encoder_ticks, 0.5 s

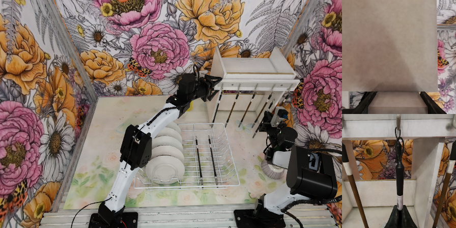R joints -22 91 29 66 -19 3, 413 -415 209, 100 -5 6, -5 -100 -2, 6. L joints -38 133 125 8 27 -90, 492 -166 333, 44 -90 -1, 1 -1 100, 59. Camera -137 63 868, 65 -1 -76, -2 -100 -1
1795,3086,2375,2801,1828,2079,6,1619,3567,3472,2135,2352,1020,59

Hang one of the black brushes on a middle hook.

1798,3083,2390,2841,1831,2092,0,1619,3567,3472,2135,2352,1020,47
